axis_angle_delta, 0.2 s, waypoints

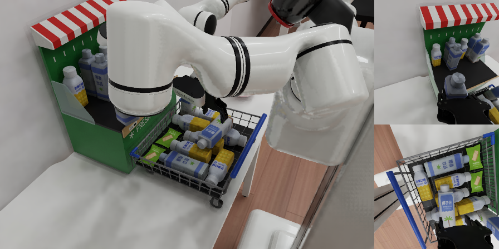R 250 -44 198, -6 -28 -96, 97 -24 1, 61. L 439 135 331, 62 -26 -74, -37 -93 2, 46. Camera 6 646 783, 33 -68 -65, -90 -44 0

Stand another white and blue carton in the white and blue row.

right position: -0.1 0.5 -0.1; rotation: -0.21 0.33 0.92 1.0; gripper: 6.2
left position: 1.7 0.4 0.5; rotation: 0.06 -0.41 0.91 3.9; gripper: 0.2
